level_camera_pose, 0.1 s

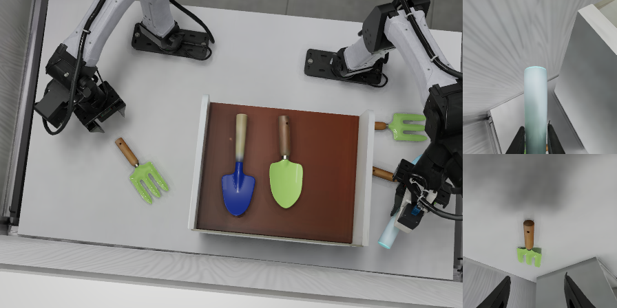R -285 1237 276, 20 95 -23, 77 0 64, 55. L 319 1011 47, -28 73 -62, -86 10 51, 21. Camera 1367, 0 99 16, 100 0 0
R429809319520595477577500564055 L580753262472573438414510551021

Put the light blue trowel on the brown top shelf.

R429809319520595477577500564056 L575731270489563423404514526000
